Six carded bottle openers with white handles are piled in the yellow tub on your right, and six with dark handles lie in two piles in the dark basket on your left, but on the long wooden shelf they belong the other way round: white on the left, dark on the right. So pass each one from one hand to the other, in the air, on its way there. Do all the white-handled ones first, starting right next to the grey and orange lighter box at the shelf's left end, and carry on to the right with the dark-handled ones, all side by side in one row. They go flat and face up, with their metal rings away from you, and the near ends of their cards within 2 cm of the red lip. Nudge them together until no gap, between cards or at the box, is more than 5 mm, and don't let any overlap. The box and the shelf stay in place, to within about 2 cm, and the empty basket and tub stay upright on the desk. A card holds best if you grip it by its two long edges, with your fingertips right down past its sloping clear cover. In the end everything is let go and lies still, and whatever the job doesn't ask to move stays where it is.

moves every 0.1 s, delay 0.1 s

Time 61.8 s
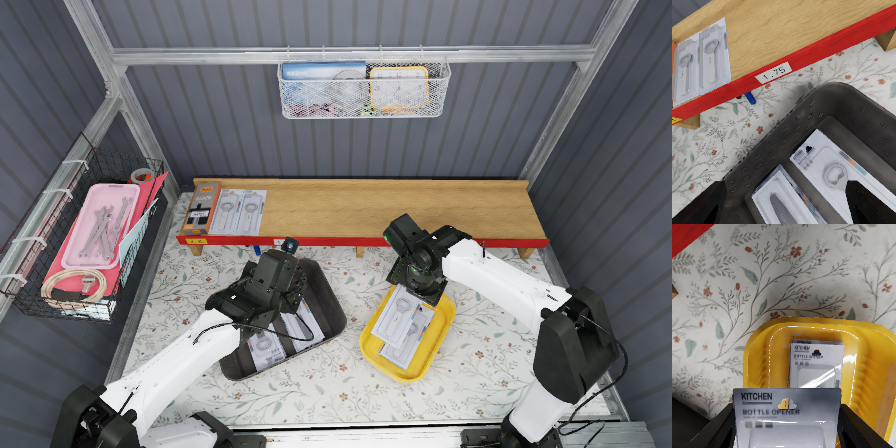C551 R545696357506597524585508447067 L465686358494569572591533475088

R474490507503495505490 L532478469509501493500
R477492505502495505490 L527478477509500492500
R474493507502495505490 L525479477508499492500
R471493510503495506490 L527480475508499491500
R466492512504494507490 L533480469508500491500
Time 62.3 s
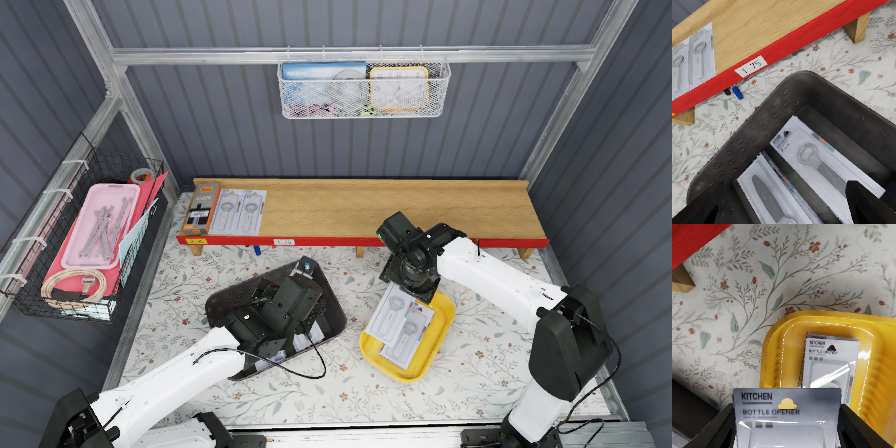C551 R540695358502597525586511450067 L474686347496568574589537471088

R471493509504495507490 L527479476507499490500
R468492511505494508490 L525480477507498490500
R463492514506494508490 L528480476507498490500
R456492517506493509490 L535480472507499490500
R453491518507492510490 L537481475506499489500
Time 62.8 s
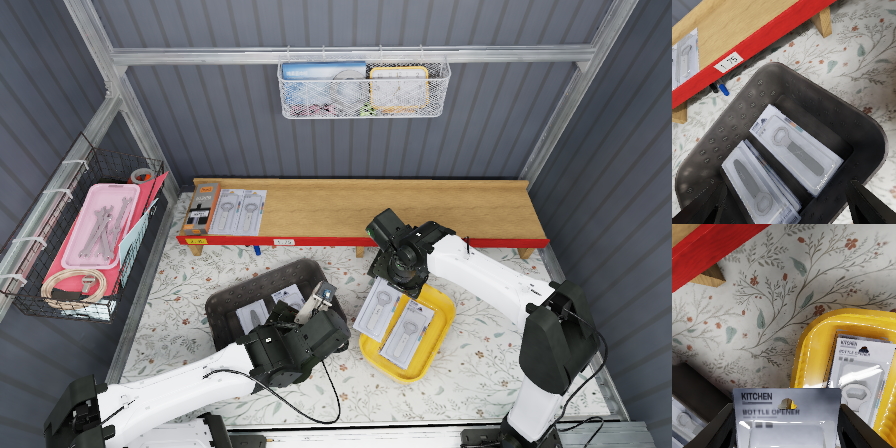C551 R532694362496596529587517454067 L483687334498566575586540467088

R456491516506493509490 L533482482506497488500
R460491514506493508490 L529483486505496488500
R468491510505494507490 L522482492505497488500
R472492508504495506490 L521483498505497488500
R475492508504496506490 L520485502505498488500
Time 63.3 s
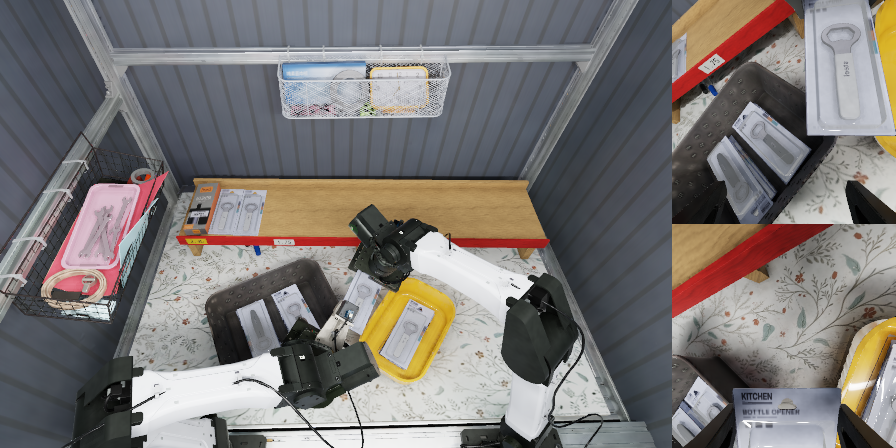C551 R521694366488594533588525459067 L491688327498565576585541467088

R473492509504496505490 L523487504504499488500
R474492508504495505490 L525486504504500487500
R477493506503496505490 L523483503504500487500
R480493505503496505490 L522483504504501487500
R481493505503496504490 L521483506504501488500
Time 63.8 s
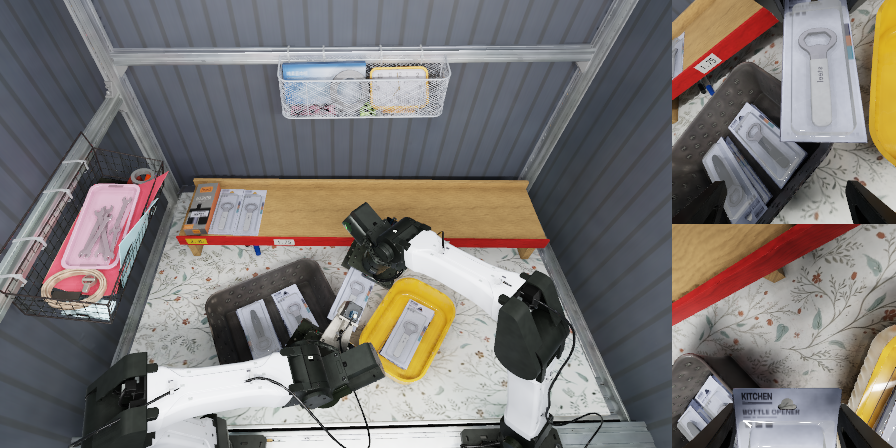C551 R517694368486593534588528461067 L493690328497565576585542468088

R480492505503496504490 L520484508504501488500
R480492505503496504490 L519486508503501489500
R482493504503496504490 L517486505503501489500
R484493503502497504490 L517486502503501489500
R485494502502497503490 L516486500502501489500
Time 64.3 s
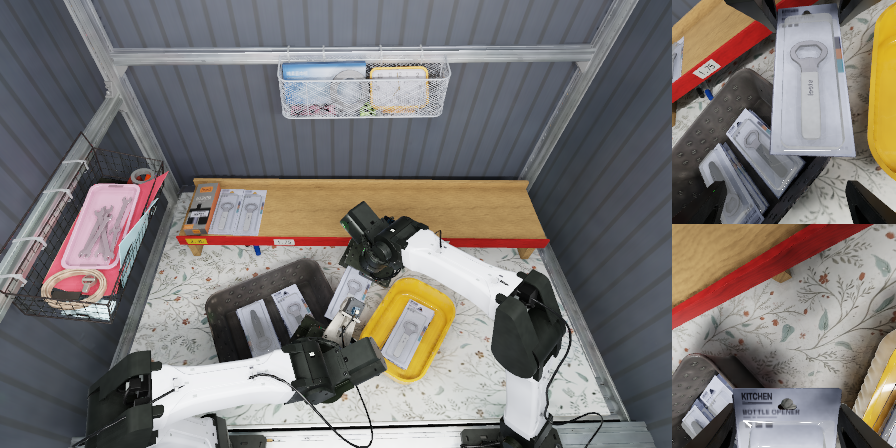C551 R515694369485593535588529462067 L494690331498563577586541469088

R485494502502497503490 L515486500502501490500
R486494502502497503490 L514487500502501490500
R488495501502497503490 L514487500502501490500
R492496502502498502490 L513487499502501491500
R496498502 L510488499501501492500
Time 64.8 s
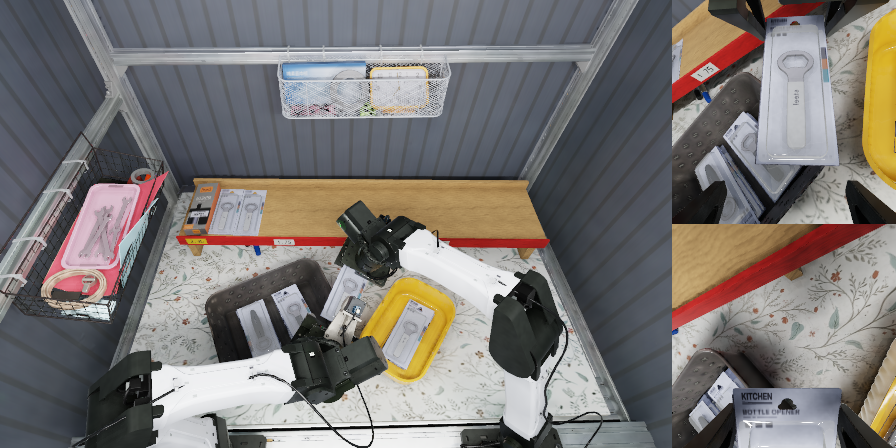C551 R512693369482592535588531464067 L496690331500563578587539469088

R498499501 L508489499501501494500
L506491499501501495500
L504495499
L501499499
hold
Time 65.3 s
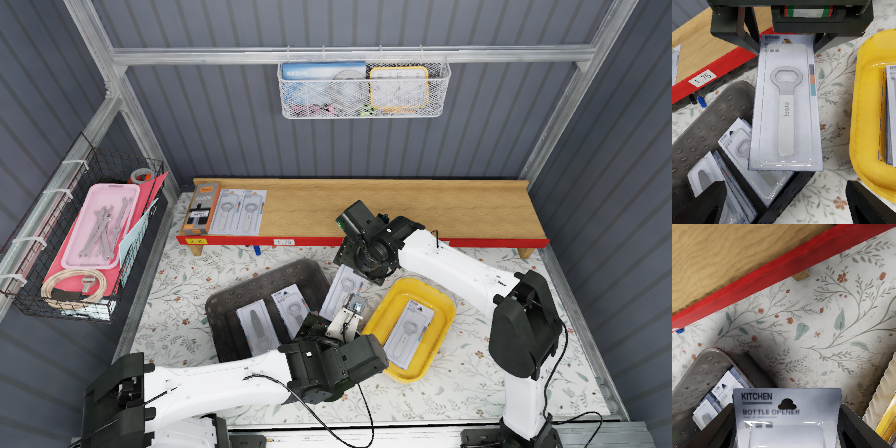C551 R511692370481591536588532465067 L498687331504562579589534469088

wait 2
L501503505
L502505510
L503509517
L502513521500501502500
L501516521500502504500
L501518517499502504500
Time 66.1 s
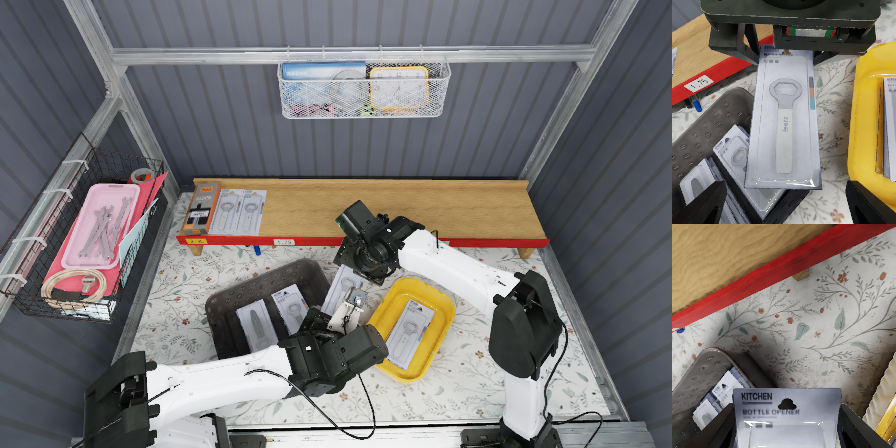C551 R511692370481591536588532465067 L500687335506561579590531469088

L500518513499502505500
L500518511499502505500
L498517509499501505500
L497517509499501505500
L496518509499501504500
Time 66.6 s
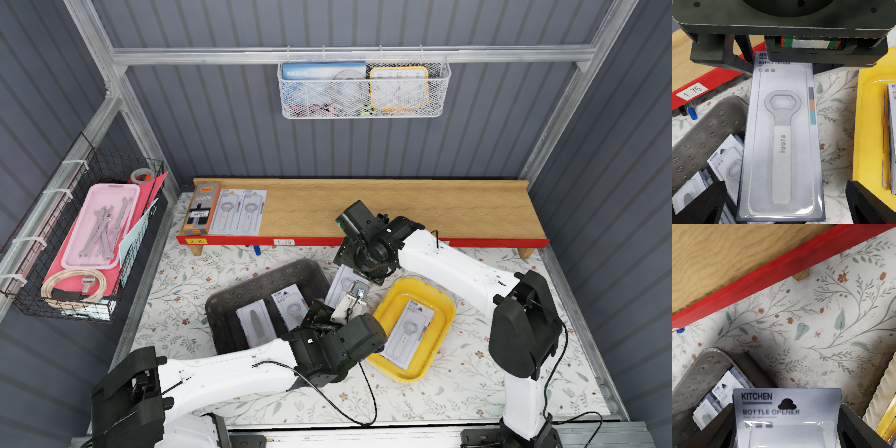C551 R511692370481591536588532465067 L501689339507560579590531468088

L496518510499501504500
L496517507498500505500
L497515505498500505500
L496513503498500504500
L496510503499500504500
